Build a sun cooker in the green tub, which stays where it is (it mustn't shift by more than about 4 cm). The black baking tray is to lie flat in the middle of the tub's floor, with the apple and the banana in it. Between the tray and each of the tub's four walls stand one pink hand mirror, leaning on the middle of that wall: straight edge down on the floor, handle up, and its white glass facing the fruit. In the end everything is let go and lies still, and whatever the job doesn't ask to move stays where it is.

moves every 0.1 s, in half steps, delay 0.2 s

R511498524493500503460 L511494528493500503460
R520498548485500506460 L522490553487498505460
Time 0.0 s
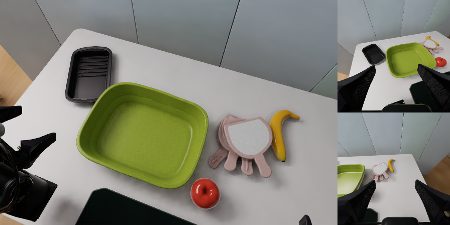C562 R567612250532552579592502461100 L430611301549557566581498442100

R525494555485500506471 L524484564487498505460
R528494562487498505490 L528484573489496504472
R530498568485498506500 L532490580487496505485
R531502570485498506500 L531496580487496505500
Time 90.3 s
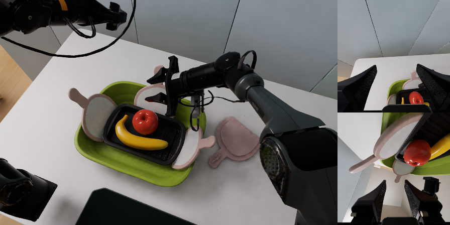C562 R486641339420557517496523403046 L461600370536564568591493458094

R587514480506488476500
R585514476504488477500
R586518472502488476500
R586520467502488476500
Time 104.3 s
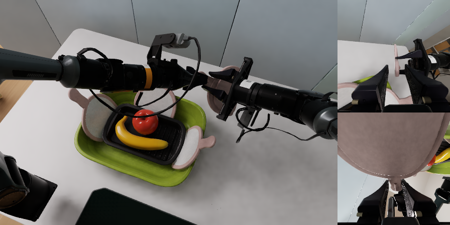C562 R523629339425535556456538418033 L519626340584547527553438442029

L501500502500500500489
L501500502500500500490
L501500502500500500490
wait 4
R499500498500500500525
R499500498500500500525
R499500498500500500521
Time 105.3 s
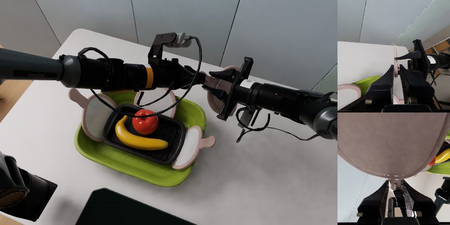C562 R524629339425535557456538419035 L520625340584547527553438442012

hold
L500496500
L500496500
L500496500
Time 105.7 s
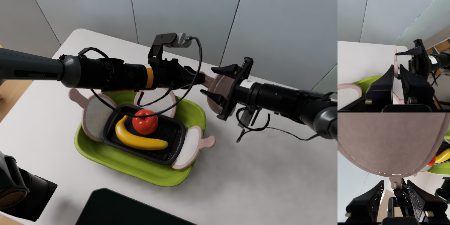C562 R524629339425535557456538419058 L519626340584548527554439442012

L499496498
L501496497
R514494491 L501496497
R528488479 L501496497
R543482467 L501496497
R555480458 L501496497
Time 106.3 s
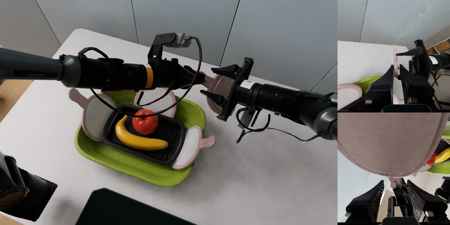C562 R524628338425535557456538419058 L519626340584548527554439442012

R548470469503502497500
R540462482507504495500
R534458494511506494500 L490480485513504506490
R529460498511506494500 L479464472527506513490
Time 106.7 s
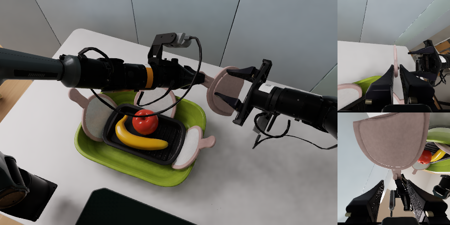C562 R533624334427534559454540420058 L519626340584548527554438442012

R530462499511506494500 L468456461536510523490
R528466500509506495500 L460462457539510528490
R526468501509504495500 L455470459537510531490
R526468501509504495500 L451476461538510533490
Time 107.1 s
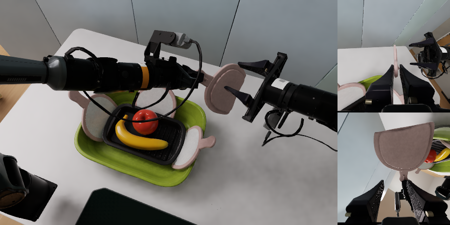C562 R537616333430532564452546425058 L517618336583548530554450432012

R523468500509504495500 L448484460538512533490
R522470500509504495500 L448488458537514535490
R518472502509504495500 L446500454535516536490
R518476502507504495500 L444508449531518537490
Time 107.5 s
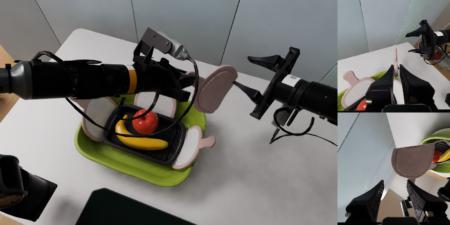C562 R541611333433530568451550429058 L510612329578552535554473420012

R515478501507502495500 L444520442525518538490
R516480502507502495500 L444528438521520539490
R513482501505502496500 L443534434521522539490
R511486500 L440536433519522540490
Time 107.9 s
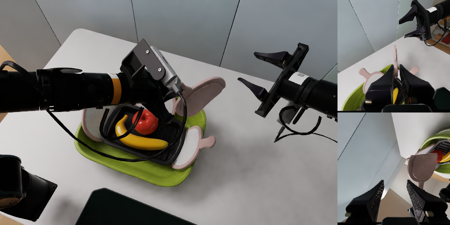C562 R544608333434529570450553431058 L502611320572559537547498412012

R507488502 L439536435519524540490
R505492502503500497500 L435536437518524540490
R505494502 L434540439518526540490
R504496500 L433542438517528539490
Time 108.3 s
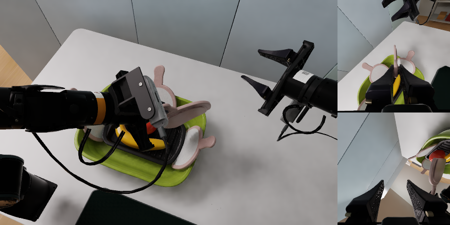C562 R545606333435528571449554433058 L493614307564568534530519406012

R504496500 L434542439515528539490
R503496501 L435542441514528537490
R503498501 L434544444512530538490
R503498501 L433546446512530538490
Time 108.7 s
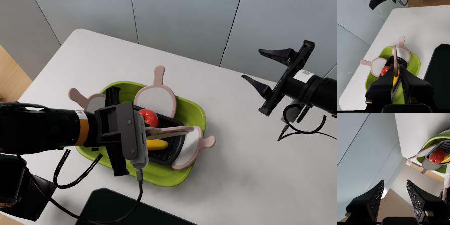C562 R545606333435528571449554433058 L484619296557576531509532406012

L449536466509520529490
L453534471508518527490
L453534473508516527490
L451534474508518527490
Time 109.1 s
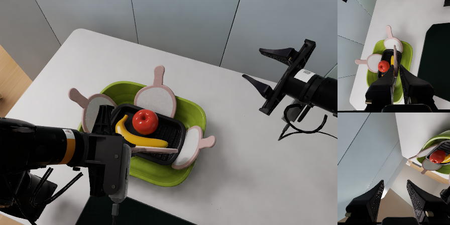C562 R545606333436528571450555433058 L478623289551582527491536407012

L461528483506510521490
L465526488505510519490
L466524489505508518490
L467524491505508518490
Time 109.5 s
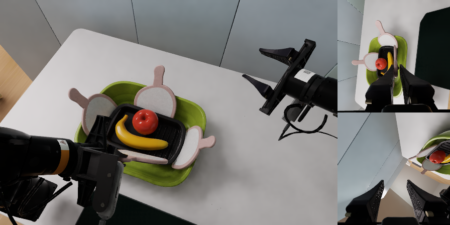C562 R545606333436528571450555433058 L473626285545585526480538410012

L467524493505506518490
L469522492504506516490
L470522494504506516490
L470522494504506516490
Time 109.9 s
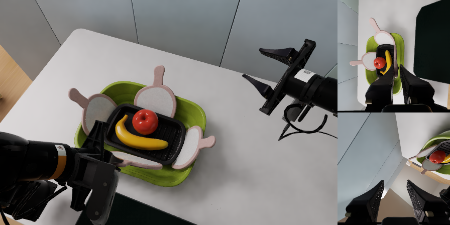C562 R545606333436528571450555433058 L471628283542587525473539412012

L471520496504506516490
L476518498503504514490
L479514502504502509490
L482512503504500509490
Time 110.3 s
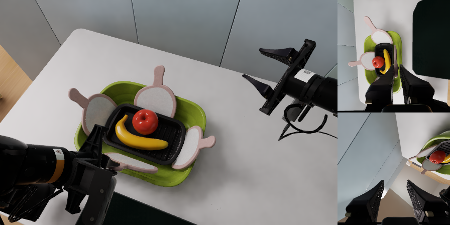C562 R545606333436528571450555433058 L469629282540588525468539413012

L484512502501498508490
L484510504501498508490
L484510504503498507490
L486510503503498507490
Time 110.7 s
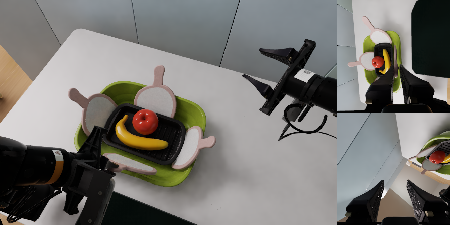C562 R545606333436528571450555433058 L468630281540588524467539414012

L491508504
L496504501
hold
hold
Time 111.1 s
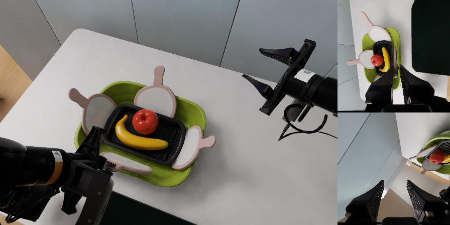C562 R545606333436528571450555433058 L466631282537589526466539414012

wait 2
L494516507497500499490
L488526513496502500490
L490526514495502498490
L501520508496504495490
L510516505497504493490
